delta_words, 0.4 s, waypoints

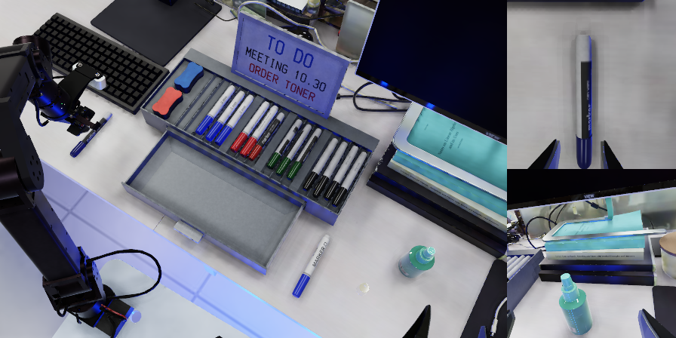R 305 702 79, 30 8 95, 94 17 -31, 88. L -370 805 493, 8 99 14, 86 0 -52, 28. Camera 867, 0 90 43, 100 0 0

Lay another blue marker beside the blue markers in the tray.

R right 0 tipaway 0 L right 4 down 44 away 7 tipaway 0 open 1
